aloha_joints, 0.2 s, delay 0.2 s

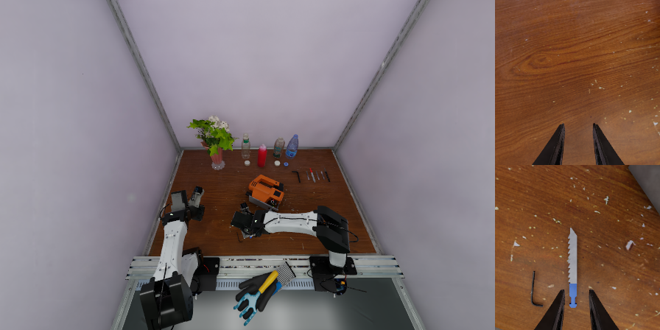R joints 74 112 78 -42 15 48, 165 71 52, 32 13 -94, 39 -92 0, 26. L joints 14 53 33 -39 16 24, 239 317 112, 55 -15 -82, -26 -97 0, 29. Camera -116 87 895, 63 -1 -78, -1 -100 1
[0.239, 0.917, 0.574, -0.674, 0.282, 0.418, 0.32, 1.296, 1.958, 1.357, -0.732, 0.258, 0.839, 0.29]

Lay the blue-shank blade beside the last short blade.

[0.239, 0.917, 0.574, -0.674, 0.282, 0.418, 0.33, 1.299, 1.979, 1.346, -0.697, 0.260, 0.844, 0.29]
